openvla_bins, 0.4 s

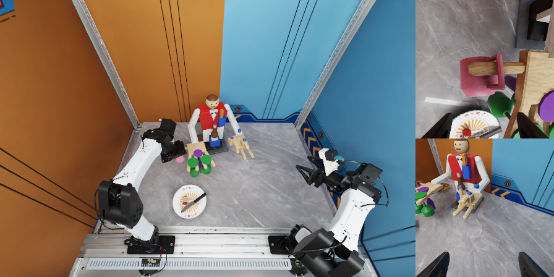R 396 99 695, -54 -45 71, 83 -43 36, 74. L -149 84 842, 18 35 92, 92 -38 -3, 71. Camera 885, -1 -64 -77

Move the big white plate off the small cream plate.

128 128 128 128 128 128 202 128 127 128 128 128 128 192
